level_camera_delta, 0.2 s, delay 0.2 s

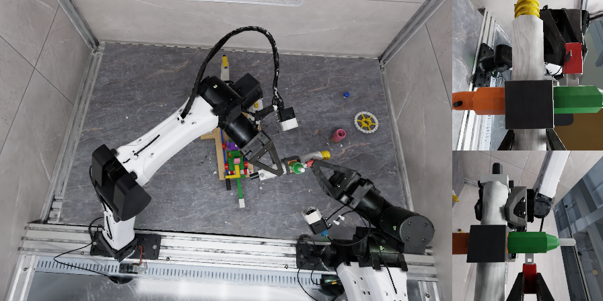R 195 502 150, -80 -21 55, -2 -92 -39, 13. L 119 544 154, 69 25 -68, -3 -93 -38, 26. Camera 829, 1 94 34, 100 -1 0

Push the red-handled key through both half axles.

R495498493500495497487 L500499499500500499486
